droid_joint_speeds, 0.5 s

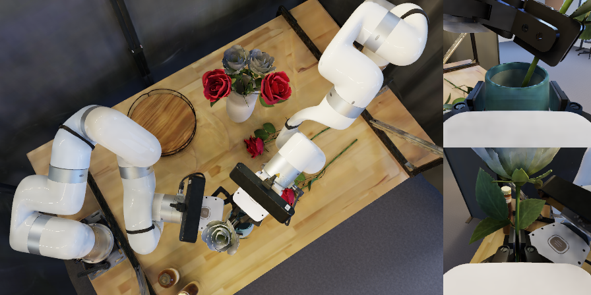R joints 202 -32 -184 68 13 -32 -11, -203 166 253, -21 90 -38, 97 24 4, 4. L joints 47 67 -49 20 41 -76 54, -204 123 183, -65 -76 -3, -76 65 0, 78. Camera -252 230 1258, 23 -15 -96, -55 -84 0

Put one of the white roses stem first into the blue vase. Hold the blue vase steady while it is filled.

[-0.02, -0.02, 0.01, -0.02, -0.02, -0.04, 0.01, 1.00, 0.00, 0.00, 0.00, 0.00, 0.00, 0.00, 0.00, 0.25]
